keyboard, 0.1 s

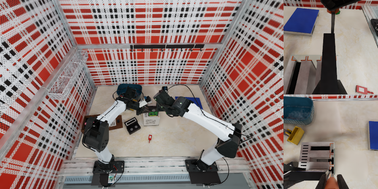R 130 622 452, -9 71 70, 100 4 8, 14. L 50 697 452, 86 51 3, 5 -3 -100, 15. Camera 896, 0 76 65, 100 0 0

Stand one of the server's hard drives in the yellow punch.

R> f1 x14 L> d1 f1 s1 x15
